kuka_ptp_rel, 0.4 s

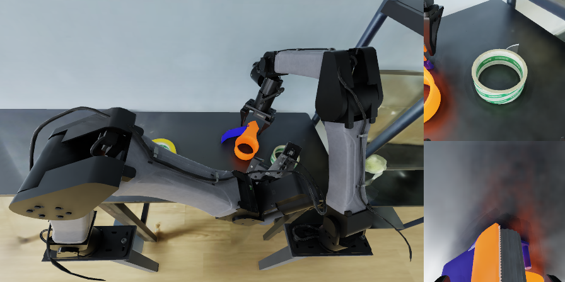R joints 15 129 105 -74 -15 46, 373 -158 40, -21 23 -95, -54 -84 -8, 69. L joints -86 116 74 1 -44 -31, 153 -186 100, 73 -50 -47, -57 -82 -2, 92. Camera -99 10 551, 62 -3 -78, -2 -100 2

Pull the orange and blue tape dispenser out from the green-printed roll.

R: PTP_REL {A1 -0.12, A2 0.33, A3 0.23, A4 -0.18, A5 -0.22, A6 0.21}
R: GRIP(69.6)
